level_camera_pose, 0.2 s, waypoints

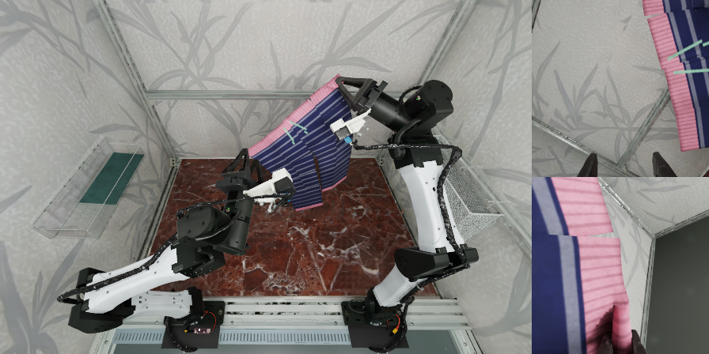R 176 262 507, -80 -28 53, -21 -70 -69, 12. L -39 349 338, 18 -23 96, 47 87 12, 41. Camera 887, -1 77 63, 100 1 0
R544566377420472553479430431012 L490587335518477596547587512041

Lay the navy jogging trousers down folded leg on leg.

R544566377420472553479430431000 L491588336518476596548587512040
